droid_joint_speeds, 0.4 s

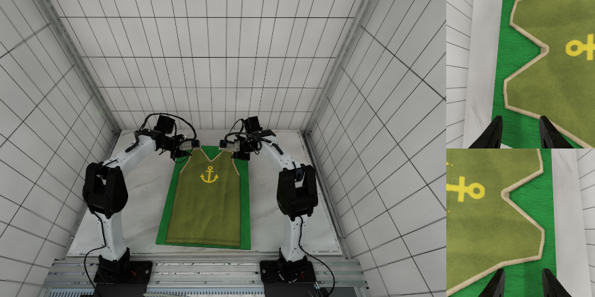R joints 15 115 99 -45 -23 -72, 462 -113 152, 32 50 -80, 94 -5 34, 39. L joints -16 116 100 -41 23 72, 474 94 156, 35 -52 -78, -92 -2 -40, 40. Camera -108 -66 886, 63 0 -78, 0 -100 0

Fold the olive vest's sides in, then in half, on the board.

[-0.05, 0.43, 0.63, -0.36, -0.09, -0.02, 0.57, 0.04, 0.42, 0.63, -0.35, 0.07, 0.01, 0.56]
